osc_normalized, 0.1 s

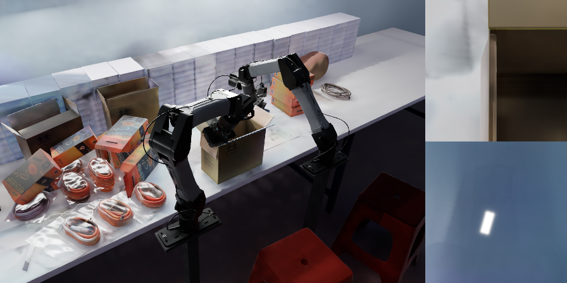R 430 -289 29, 1 -31 -95, -96 -28 8, 75. L 158 132 173, 54 6 -84, 4 -100 -5, 4. Camera -685 662 884, 69 -44 -58, -54 -84 0

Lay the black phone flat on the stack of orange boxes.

[-0.006, -0.017, 0.107, -0.019, -0.001, 0.117, -0.35, 0.092, -0.005, 0.016, 0.009, 0.007, -0.024, 1.00]
